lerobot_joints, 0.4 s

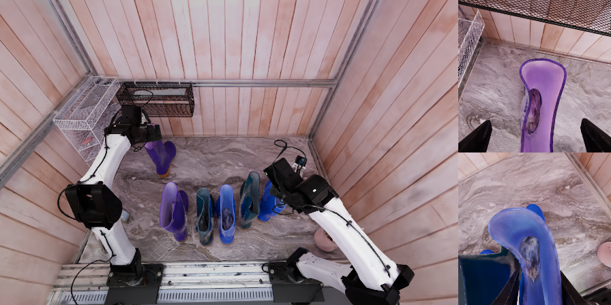R joints 36 62 79 -82 29 57, 216 -249 293, 58 -16 -80, -42 -90 -12, 35. L joints -2 108 108 -49 -3 -11, 506 307 268, 67 5 -74, 17 -98 8, 93. Camera -125 -46 900, 64 -1 -77, -1 -100 0
{"right_j1.pos": 36.0, "right_j2.pos": 62.1, "right_j3.pos": 78.8, "right_j4.pos": -82.2, "right_j5.pos": 28.5, "right_j6.pos": 57.3, "right_grip.pos": 37, "left_j1.pos": -1.9, "left_j2.pos": 107.5, "left_j3.pos": 108.1, "left_j4.pos": -49.1, "left_j5.pos": -3.2, "left_j6.pos": -11.1, "left_grip.pos": 99}

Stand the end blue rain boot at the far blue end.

{"right_j1.pos": 19.1, "right_j2.pos": 65.4, "right_j3.pos": 88.0, "right_j4.pos": -69.5, "right_j5.pos": 20.7, "right_j6.pos": 34.1, "right_grip.pos": 0, "left_j1.pos": -3.9, "left_j2.pos": 102.0, "left_j3.pos": 108.9, "left_j4.pos": -54.8, "left_j5.pos": -4.5, "left_j6.pos": -12.2, "left_grip.pos": 100}
